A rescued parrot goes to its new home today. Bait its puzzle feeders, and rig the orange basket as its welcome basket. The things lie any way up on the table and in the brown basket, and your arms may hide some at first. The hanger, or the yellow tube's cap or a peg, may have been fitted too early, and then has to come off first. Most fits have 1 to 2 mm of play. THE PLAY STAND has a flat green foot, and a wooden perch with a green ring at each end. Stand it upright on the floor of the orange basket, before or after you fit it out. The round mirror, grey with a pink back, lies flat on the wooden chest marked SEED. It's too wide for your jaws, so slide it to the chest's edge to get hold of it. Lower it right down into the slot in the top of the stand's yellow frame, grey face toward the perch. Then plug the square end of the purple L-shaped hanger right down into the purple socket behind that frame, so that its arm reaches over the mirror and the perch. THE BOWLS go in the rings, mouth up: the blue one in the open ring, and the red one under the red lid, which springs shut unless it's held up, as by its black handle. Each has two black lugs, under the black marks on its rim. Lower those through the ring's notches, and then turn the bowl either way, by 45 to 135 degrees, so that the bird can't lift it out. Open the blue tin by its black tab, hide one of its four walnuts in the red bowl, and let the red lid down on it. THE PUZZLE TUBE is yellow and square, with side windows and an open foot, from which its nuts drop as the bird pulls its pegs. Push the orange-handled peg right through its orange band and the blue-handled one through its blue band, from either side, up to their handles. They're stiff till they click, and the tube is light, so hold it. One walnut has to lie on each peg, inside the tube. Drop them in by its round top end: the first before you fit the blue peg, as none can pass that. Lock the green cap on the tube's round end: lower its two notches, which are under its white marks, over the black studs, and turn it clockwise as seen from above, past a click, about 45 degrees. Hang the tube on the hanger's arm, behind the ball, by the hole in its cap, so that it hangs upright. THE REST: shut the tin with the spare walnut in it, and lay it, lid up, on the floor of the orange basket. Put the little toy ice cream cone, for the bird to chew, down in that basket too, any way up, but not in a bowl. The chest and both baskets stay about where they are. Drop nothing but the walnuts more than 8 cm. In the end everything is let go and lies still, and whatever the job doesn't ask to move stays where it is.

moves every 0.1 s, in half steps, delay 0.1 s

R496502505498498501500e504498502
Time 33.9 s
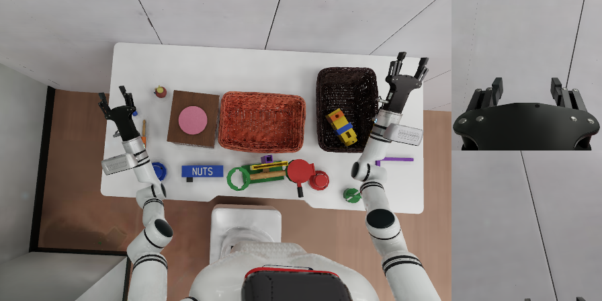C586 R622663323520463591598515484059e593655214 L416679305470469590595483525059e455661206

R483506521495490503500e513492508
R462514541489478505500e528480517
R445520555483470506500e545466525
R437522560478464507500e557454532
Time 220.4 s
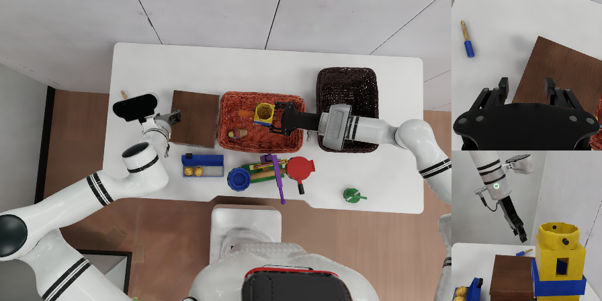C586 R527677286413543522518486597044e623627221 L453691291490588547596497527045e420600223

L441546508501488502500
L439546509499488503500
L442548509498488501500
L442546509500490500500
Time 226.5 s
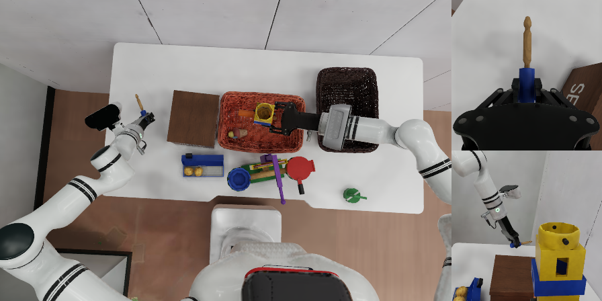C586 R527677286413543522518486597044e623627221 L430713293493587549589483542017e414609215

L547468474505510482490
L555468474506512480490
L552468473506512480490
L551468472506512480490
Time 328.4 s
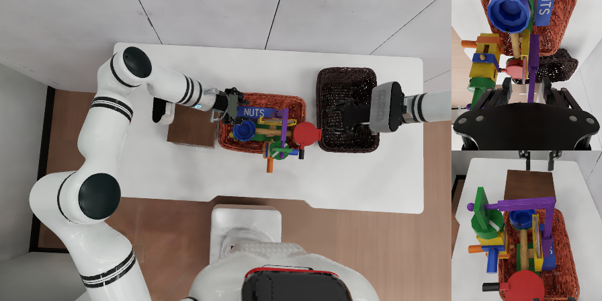C586 R571675284450586507508496600038e623599226 L512667287563577498507497600037e453584240

hold
hold
hold
hold
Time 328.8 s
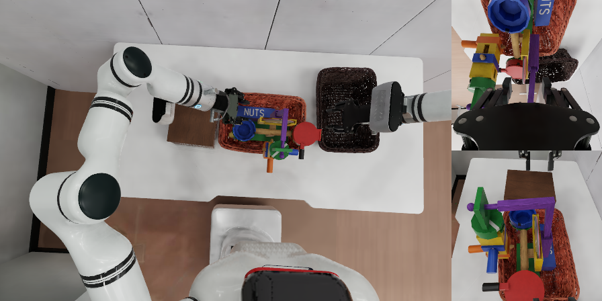C586 R571675284450586507508496600038e623599226 L512667287563577498507497600037e453584240

hold
hold
hold
hold
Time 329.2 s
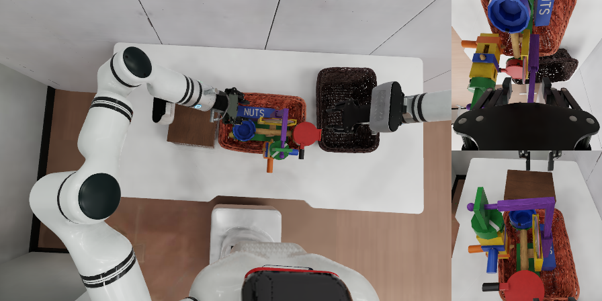C586 R571675284450586507508496600038e623599226 L512667287563577498507497600037e453584240

done
